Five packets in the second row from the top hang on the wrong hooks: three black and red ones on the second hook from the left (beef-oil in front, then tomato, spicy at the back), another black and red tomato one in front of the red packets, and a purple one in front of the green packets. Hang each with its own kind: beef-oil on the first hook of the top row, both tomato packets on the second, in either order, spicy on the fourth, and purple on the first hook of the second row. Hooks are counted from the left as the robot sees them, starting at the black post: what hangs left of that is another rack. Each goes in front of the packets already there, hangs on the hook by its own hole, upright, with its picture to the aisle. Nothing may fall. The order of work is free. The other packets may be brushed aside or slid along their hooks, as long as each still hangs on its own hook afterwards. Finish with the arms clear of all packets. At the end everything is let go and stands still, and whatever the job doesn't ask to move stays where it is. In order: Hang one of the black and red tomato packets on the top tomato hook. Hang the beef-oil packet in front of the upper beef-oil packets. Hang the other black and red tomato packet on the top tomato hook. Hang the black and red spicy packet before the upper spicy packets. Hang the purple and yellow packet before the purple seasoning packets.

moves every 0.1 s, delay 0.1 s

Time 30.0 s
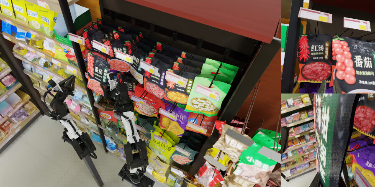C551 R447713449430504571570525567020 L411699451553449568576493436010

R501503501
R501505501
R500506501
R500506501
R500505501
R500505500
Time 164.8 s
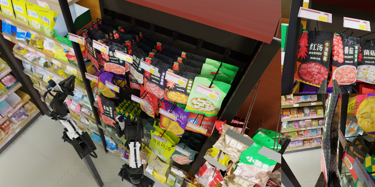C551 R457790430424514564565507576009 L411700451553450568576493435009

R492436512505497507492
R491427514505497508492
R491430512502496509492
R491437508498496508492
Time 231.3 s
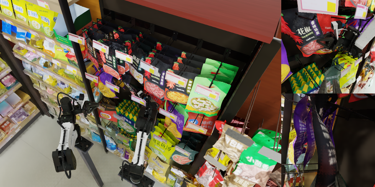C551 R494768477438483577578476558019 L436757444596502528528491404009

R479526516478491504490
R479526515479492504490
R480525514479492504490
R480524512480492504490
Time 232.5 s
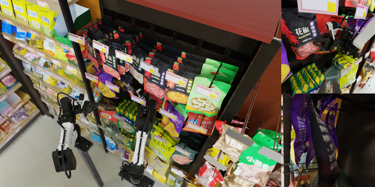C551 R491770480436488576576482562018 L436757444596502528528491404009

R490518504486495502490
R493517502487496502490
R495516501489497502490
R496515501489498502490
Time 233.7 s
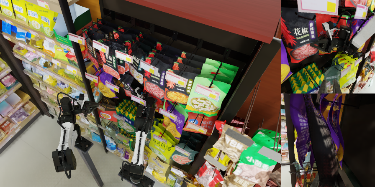C551 R488772482433492573574487566018 L436757444596502528528491404009

R504510498495501501490
R504510498496501501490
R504509498497501501490
R504509499497501501490
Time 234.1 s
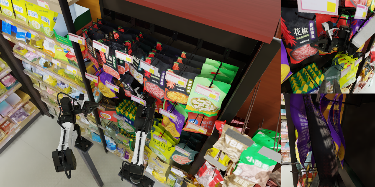C551 R487772481432493573573489567018 L436757444596502528528491404009

R504509498497501501490
R504509498497501501490
R504509498497501501490
R504509499
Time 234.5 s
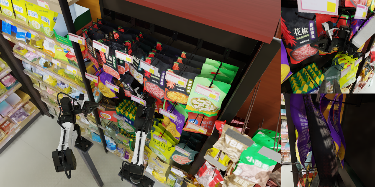C551 R487772481432493573573489567018 L436757444596502528528491404009

R504508499
R503508499
R502508499
R501506500
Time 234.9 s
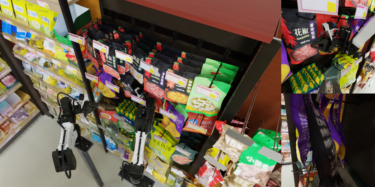C551 R488775480433495574574493567019 L436757444596502528528491404009

R501498503
R500498503
R501498502
R500498502
R500498502
R500498502
R501498502
R501498502
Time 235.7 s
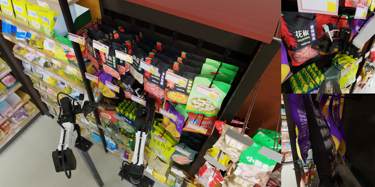C551 R488775481433495574574492567019 L436757444596502528528491404009

R500498501
R500498501
R500498501
R500497500
R500497500501500499490
R500496500502500499490
R500495499503500499490
R500493499504500499490
R499492499505500499490
R499491499505500498490
R499490499506500498490
R500490498506500498490
R500489498507500498490
R500489498507500498490
R499489498507500498490
R499489498507500498490
R499489498507500498490
R500489498506500498490
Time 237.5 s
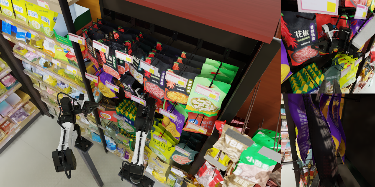C551 R488775481432495574574492567019 L436757444596502528528491404009

R500490499506500498490
R500490499505500499490
R499490499505500499490
R499490499504500499490
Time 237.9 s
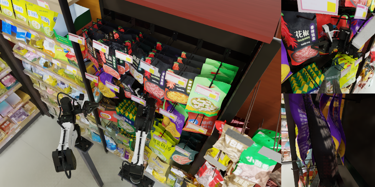C551 R488775481432494573573489567019 L436757444596502528528491404009

R500491499503500500490
R500492499
R500493499
R500494500
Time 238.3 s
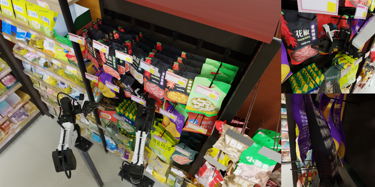C551 R488774481432493573573487567019 L436757444596502528528491404009

R500496500
R500496500
R501496500
R500496500
R500496500
R500496500
R501496500
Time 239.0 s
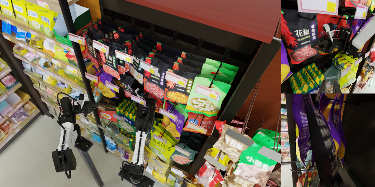C551 R488774480432493573573487567019 L436757444596502528528491404009

R500496500
R500496500
R500496500
R500496498
R498497496
R497497494
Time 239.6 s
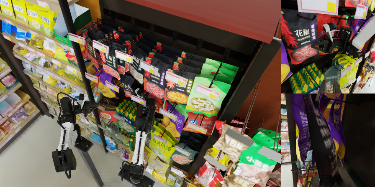C551 R488774480432493573573488567019 L436757444596502528528491404009

R495497492
R493496489
R491495488
R490494486
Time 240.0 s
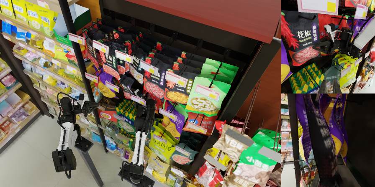C551 R486775477432494573573490567019 L436757444596502528528491404009

R489493486
R489494486
R490494487502502500490
R491494487
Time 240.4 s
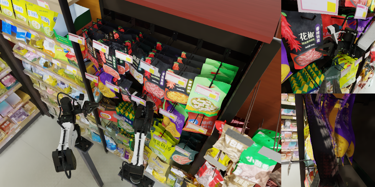C551 R483774472431494572572490569019 L436757444596502528528491404009

R491495488
R491495488
R491495488502502500490
R493495491
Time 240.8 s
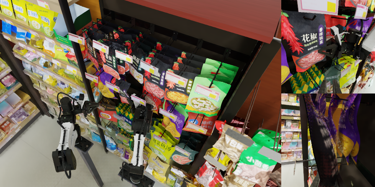C551 R480774467432494573573491568019 L436757444596502528528491404009

R494494493
R495495495503502500490
R495497494
R495497494
